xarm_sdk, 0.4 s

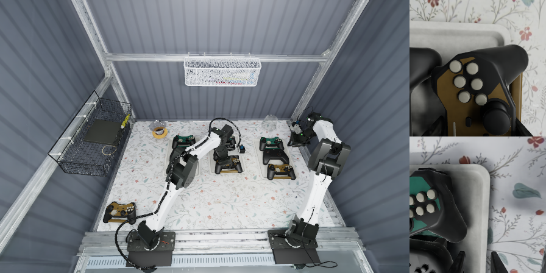R 480 -452 62, 21 20 -96, -1 -98 -20, 25. L 367 -59 53, -10 -37 -92, -99 -3 12, 64. Camera -118 78 867, 64 -1 -77, -2 -100 0
right.set_servo_cartesian([480.0, -452.0, 61.9, -168.0, -11.9, -3.0])
right.set_gripper_position(220)
left.set_servo_cartesian([367.2, -59.3, 52.6, 172.4, -21.4, -85.2])
left.set_gripper_position(570)

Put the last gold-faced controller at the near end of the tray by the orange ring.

right.set_servo_cartesian([480.1, -452.0, 62.2, -168.0, -11.9, -3.0])
right.set_gripper_position(222)
left.set_servo_cartesian([365.2, -55.0, 52.8, 171.5, -20.4, -85.0])
left.set_gripper_position(689)
